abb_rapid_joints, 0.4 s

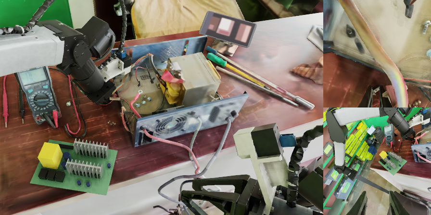R joints 120 64 48 -37 64 84, 6 -109 238, 64 68 -36, 47 -71 -53, 34. L joints -47 144 122 -51 8 11, 359 -24 15, 9 -31 -95, -87 -49 8, 13. Camera -81 3 573, 55 -25 -80, -26 -96 12
T_ROB_R: MoveAbsJ [120.4,64.3,48.2,-36.9,63.7,84.2], vmax, fine, tool0;
T_ROB_R: g_MoveTo 34.4;
T_ROB_L: MoveAbsJ [-47.4,144.5,122.3,-50.8,8.1,11.4], vmax, fine, tool0;
T_ROB_L: g_MoveTo 13.1;

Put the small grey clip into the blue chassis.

T_ROB_R: g_MoveTo 34.6;
T_ROB_L: MoveAbsJ [-47.4,143.2,122.9,-50.6,7.6,11.5], vmax, fine, tool0;
T_ROB_L: g_MoveTo 9.4;
